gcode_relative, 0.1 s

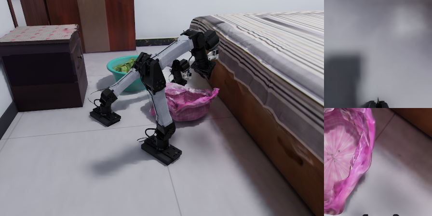R 272 -272 324, 48 1 -88, 0 -100 -1, 23. L 577 116 15, 34 -4 -94, -13 -99 0, 7. Camera -697 -878 797, 63 59 -50, 68 -73 0

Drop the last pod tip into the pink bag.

T1 G91 G1 X0.0 Y0.0 Z0.0 A0.0 B0.0 C0.0 S23.6
T2 G91 G1 X-0.4 Y-0.1 Z-2.2 A0.1 B0.4 C0.0 S4.0
